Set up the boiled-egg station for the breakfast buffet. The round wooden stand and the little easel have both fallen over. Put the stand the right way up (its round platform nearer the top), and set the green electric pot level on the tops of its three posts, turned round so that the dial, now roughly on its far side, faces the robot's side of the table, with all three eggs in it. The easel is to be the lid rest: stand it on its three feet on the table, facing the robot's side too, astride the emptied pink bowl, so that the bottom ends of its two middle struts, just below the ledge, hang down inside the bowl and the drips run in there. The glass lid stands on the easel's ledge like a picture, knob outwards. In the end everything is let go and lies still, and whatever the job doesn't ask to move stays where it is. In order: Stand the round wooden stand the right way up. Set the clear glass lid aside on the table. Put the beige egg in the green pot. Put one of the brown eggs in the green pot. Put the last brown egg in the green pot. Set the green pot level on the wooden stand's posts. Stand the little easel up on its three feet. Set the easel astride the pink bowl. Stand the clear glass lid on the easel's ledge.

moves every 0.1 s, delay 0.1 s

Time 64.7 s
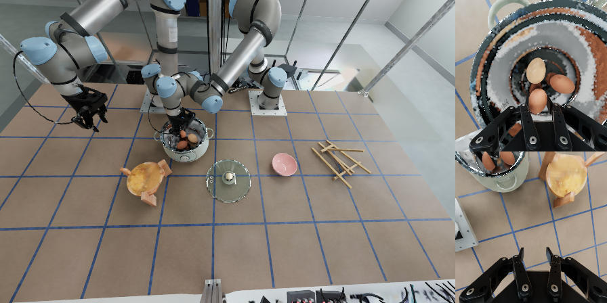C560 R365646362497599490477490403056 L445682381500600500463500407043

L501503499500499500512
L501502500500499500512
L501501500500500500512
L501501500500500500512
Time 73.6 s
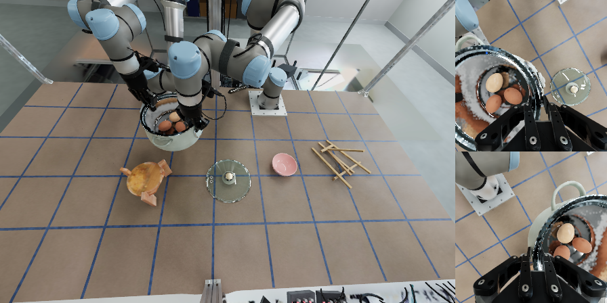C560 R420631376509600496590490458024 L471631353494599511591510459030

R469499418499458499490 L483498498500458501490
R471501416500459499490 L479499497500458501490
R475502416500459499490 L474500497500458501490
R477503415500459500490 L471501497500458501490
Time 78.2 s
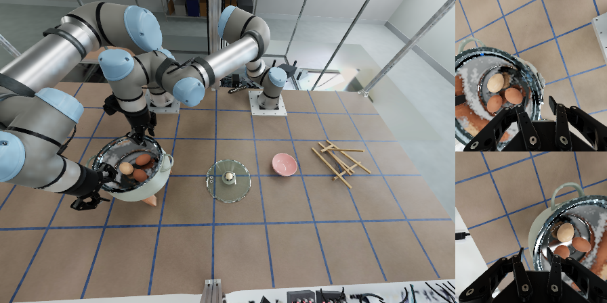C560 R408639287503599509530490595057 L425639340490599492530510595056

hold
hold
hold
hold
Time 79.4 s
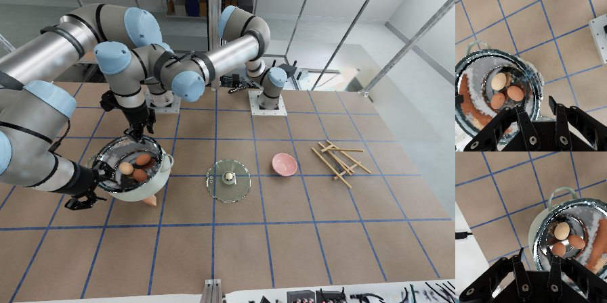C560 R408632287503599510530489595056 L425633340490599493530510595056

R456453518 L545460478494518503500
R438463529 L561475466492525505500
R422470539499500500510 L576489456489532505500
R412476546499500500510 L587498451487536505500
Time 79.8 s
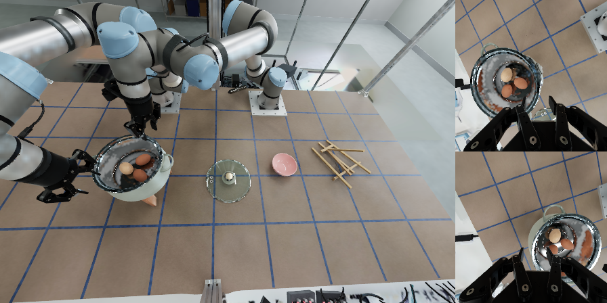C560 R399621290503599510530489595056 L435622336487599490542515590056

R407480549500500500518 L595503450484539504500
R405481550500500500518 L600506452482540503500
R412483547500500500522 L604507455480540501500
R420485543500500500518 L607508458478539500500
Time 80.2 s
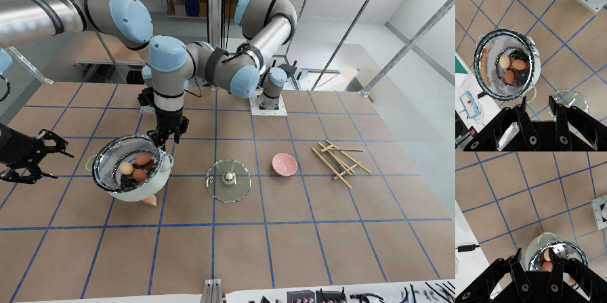C560 R377615301504599510530489595069 L457623323479596484566526570056

R436488536500500500517 L609509463477538497500
R450490528500500500514 L610510467476537496500
R467493519500500500507 L612511472475537493500
R480496512 L612511476474536491500
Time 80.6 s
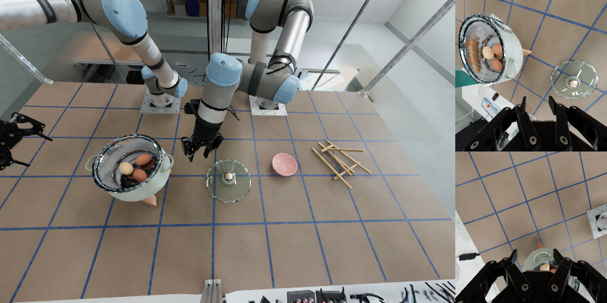C560 R360612309504599510530489595086 L483625313473593474585536539056

R489497507 L614511481473536488500
R495498504 L614511484472535486500
R498499503 L615512489472534484500
R499499502 L615512493472533482500
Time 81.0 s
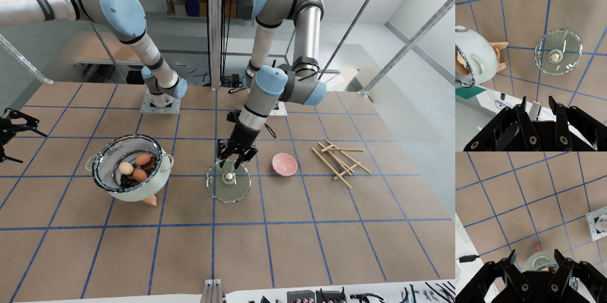C560 R357612311504599510531489595089 L510628308471588462594533504056

L615512498472533479500
L615512501472532477500
L615513506472532474500
L614513510472531471500
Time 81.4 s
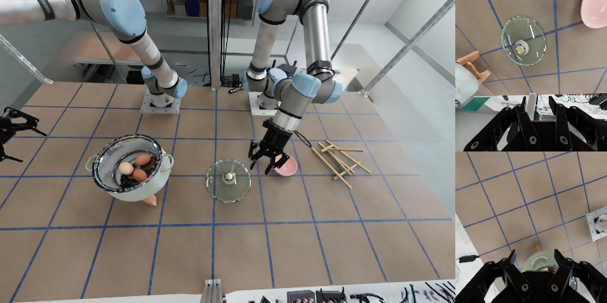C560 R356612312504599510530489595089 L538632306473582450595514472056

L614513515472530468500
L613513518473529466500
L612513523474529462500
L611514526475528460500
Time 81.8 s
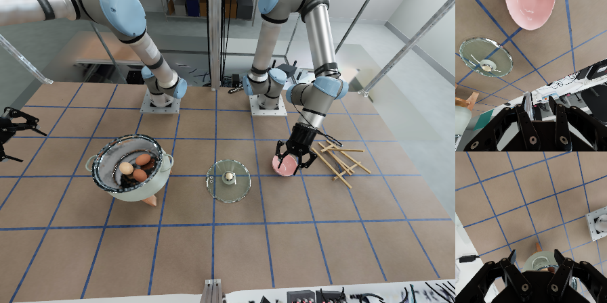C560 R356612312504599510530489595089 L566635309478575438584482449056

L609514530476527457500
L606514533477526455500
L602514537479525453500
L598513539481523451500
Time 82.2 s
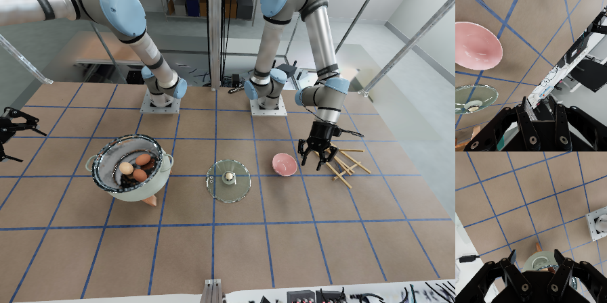C560 R356612312504599510530489595089 L593639315487567427558445440056

L594513541484522450500
L590513542486520449500
L585513543488519447500
L581514544490518447500
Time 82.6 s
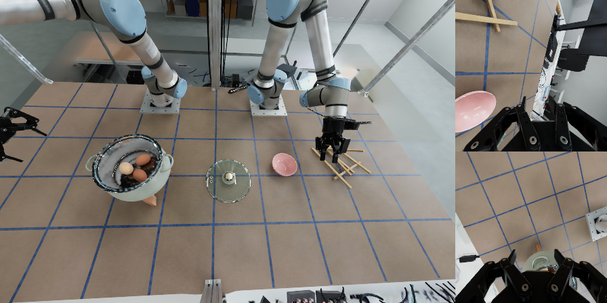C560 R356612312504599510530489595089 L616642324499558419517420443056

L576514545493517446500
L572514545495516445500
L568513545497514445500
L565513545499513444500
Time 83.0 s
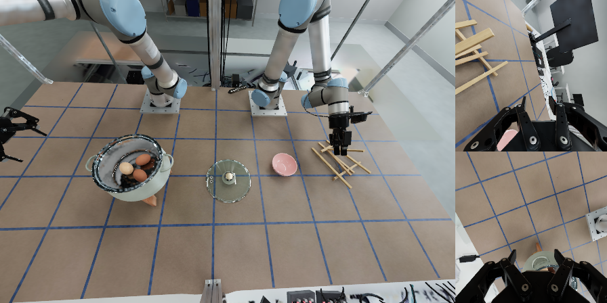C560 R356612312504599510530489595089 L636645335511550414472419449056

L561513545501512444495
L558514544503511444495
L553514543505510444492
L550514542507509444492
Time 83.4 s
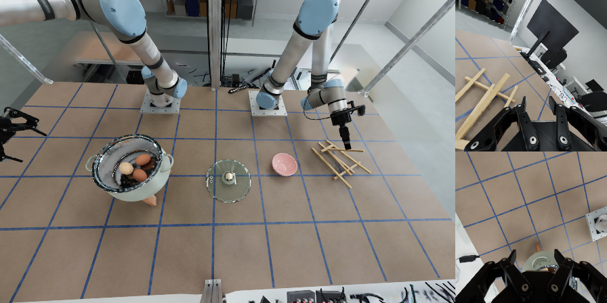C560 R356612312504599510530489595089 L653649347525540412429446455053

L545516539508507448492
L541517536508506451494
L532527529507505461493
L525537523506504469494
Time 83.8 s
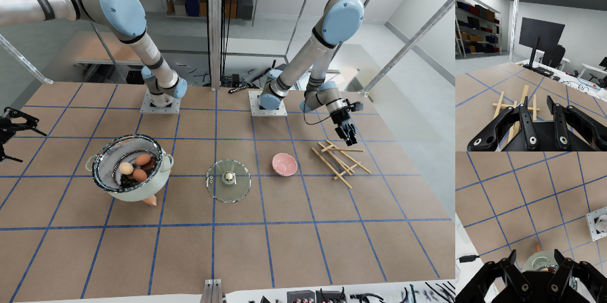C560 R356612312504599510530489595089 L663652355535533412412479457047

L516540515504502479500
L509540509503501487500
L505529505501501493500
L502519502501500497500
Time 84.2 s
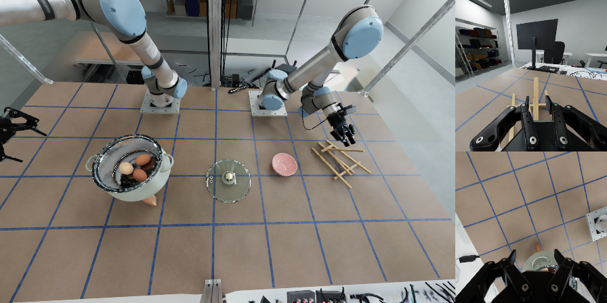C560 R356612312504599510530489595089 L668662359539529413409500459042

L500510501
L500505500
L500502500
hold
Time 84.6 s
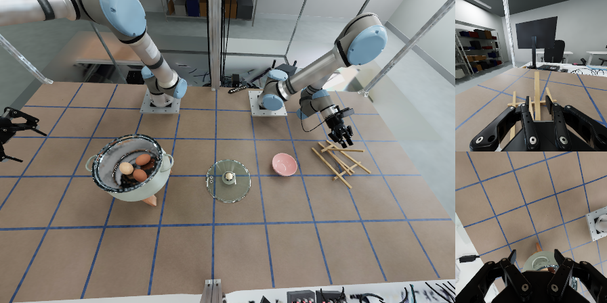C560 R356612312504599510530489595089 L668665360540529413409501459042

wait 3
L502503495
L504505490
L506507486
L507507483
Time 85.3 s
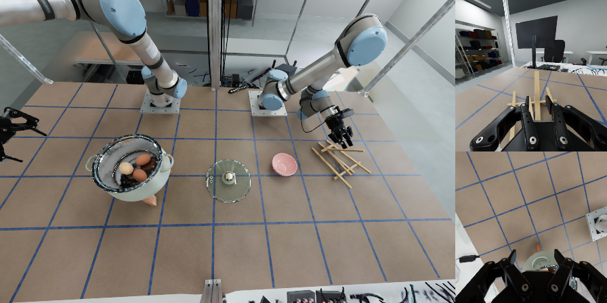C560 R356612312504599510530489595089 L668665359540529413409502459042

L507507483
L507506484
L506505488
L504503492
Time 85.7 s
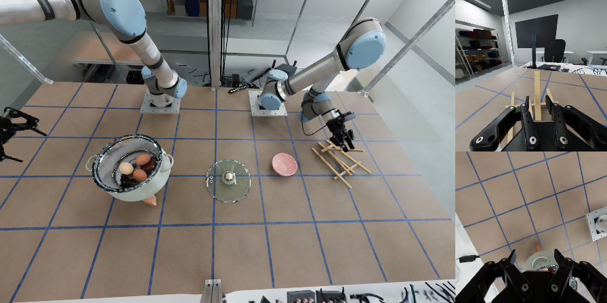C560 R356612312504599510530489595089 L670667355540529413409502459042

L502502496500499500460
L501501499500499500460
L500500500500499500460
hold
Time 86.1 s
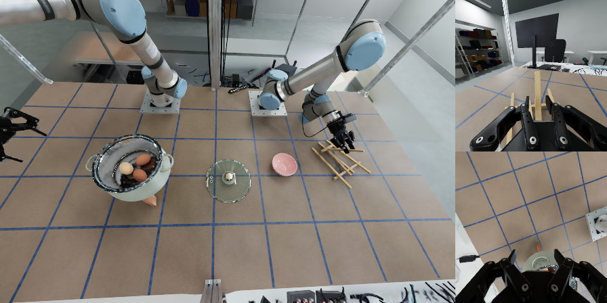C560 R356612312504599510530489595089 L671667353540529413409502458037

L500500501500500500468
L500500501500500500482
L500500501500500500486
L500500500500500500486
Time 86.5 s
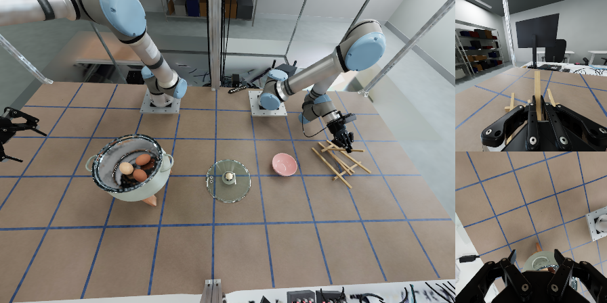C560 R356612312504599510530489595089 L671667353541529413409502458014

L500492500500500500486
L500484500
L500467500
L500452500
L497445499506502500490
L494441498511503500490
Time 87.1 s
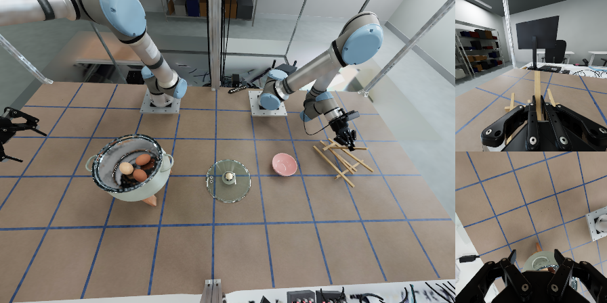C560 R356612312504599510530489595089 L671661353540529413409502458014

L491451496518505500490
L487462495524507500490
L485473495528508500490
L484481495530508500490
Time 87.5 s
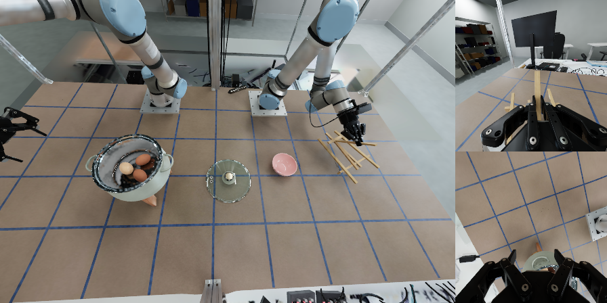C560 R356612312504599510530489595089 L670649353537540417408506462014

L481487494534509501490
L480490494538510501490
L478493494542511501490
L477495494545512501490
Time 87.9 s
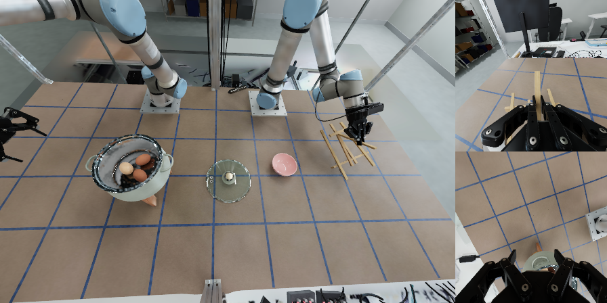C560 R356612312504599510530489595089 L666646351531562429405515471014

L475498494548513500490
L474500494550514500490
L474504494551515500490
L474508493552515501490
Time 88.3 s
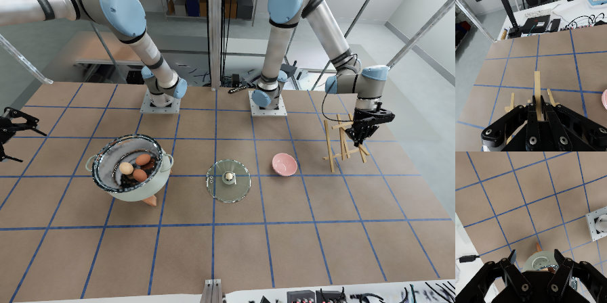C560 R356612312504599510530489595089 L661647349524586455403522488014

L475513493552515501490
L475517493553514501490
L476522493553514500490
L476525492553514500490
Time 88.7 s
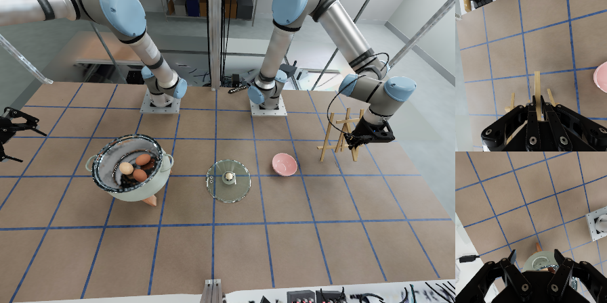C560 R356612312504599510530489595089 L655650348520598494403520509014

L477530492553515500490
L477533491553515500490
L477538491552515501490
L478542491552514501490
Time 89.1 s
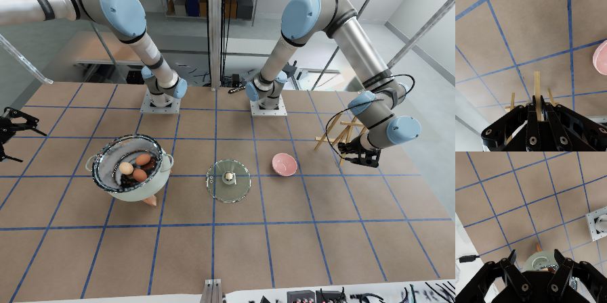C560 R356612312504599510530489595089 L649658346520592534405511528014

L480542491547513501490
L482541491543512500490
L485534493534510500490
L488527494526508500490
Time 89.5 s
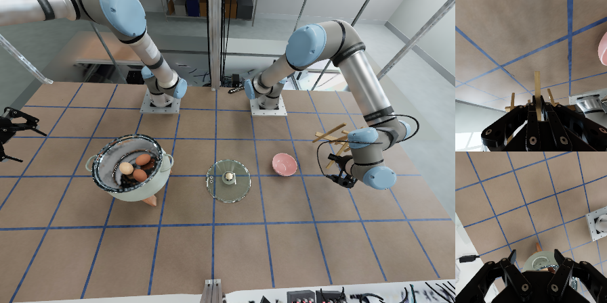C560 R356612312504599510530489595089 L644668344525571565408495539014

L492518496517505500490
L495510497510503500490
L498505498506502500490
L499502498503501500490
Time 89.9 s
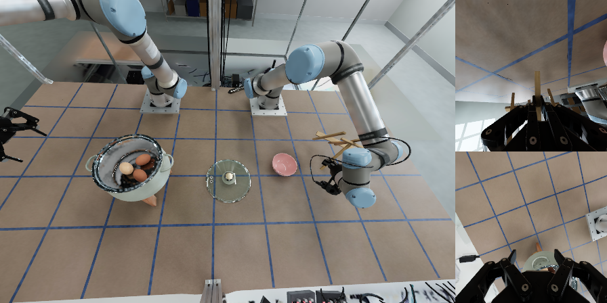C560 R356612312504599510530489595089 L642673343528559575410488543014

hold
hold
hold
hold
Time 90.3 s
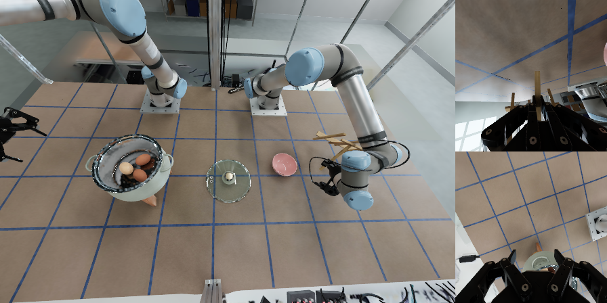C560 R356612312504599510530489595089 L642674343528558577411487543014

L500506500
L500513500500501499490
L500519500
L500523501
L500522501
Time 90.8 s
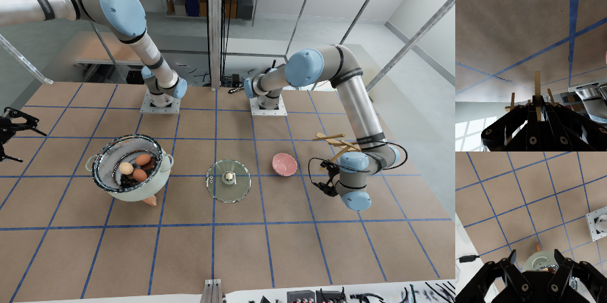C560 R356612312504599510530489595089 L642676343529557576411488543014

L500520501
L500517501
L500515501
L500511501
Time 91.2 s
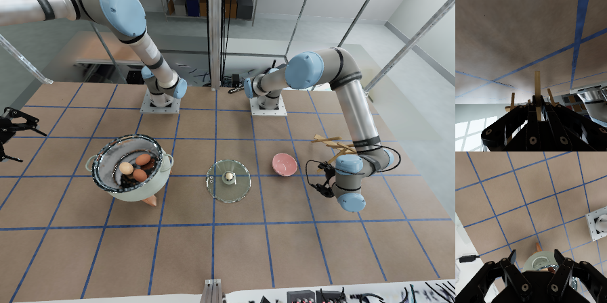C560 R356612312504599510530489595089 L642681343530557576411488544014

L500508501
L500505501500500500529
L500503501500500500529
L500501501500500500529
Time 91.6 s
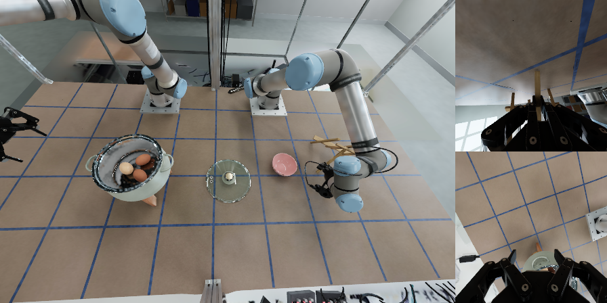C560 R356612312504599510530489595089 L642683343530557576411488544014

L500500500500500500529
L500499500500500500524
L500499500500500500508
hold
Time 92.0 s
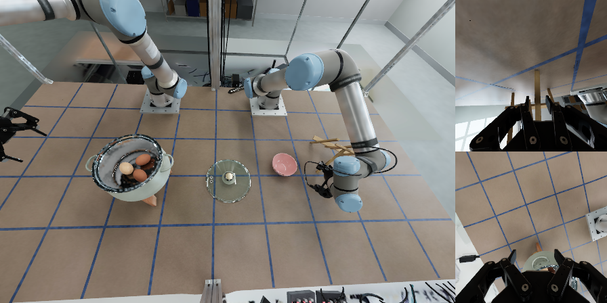C560 R356612312504599510530489595089 L642683343530557576411488544042

hold
L497494494
L495490487
L492478475498499501500
L489470465497499502500
L497452461490496507500
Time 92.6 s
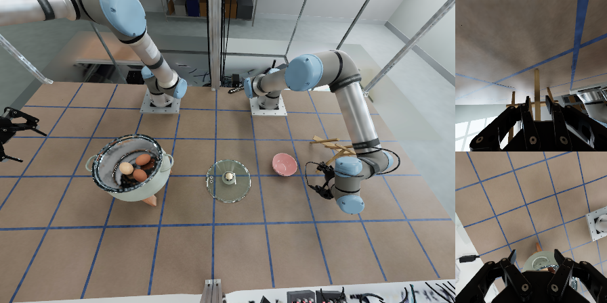C560 R356612312504599510530489595089 L641681340530557576411488544042

L506438460484493511500
L518423463476490516500
L528411467470488520500
L532405474464488522500
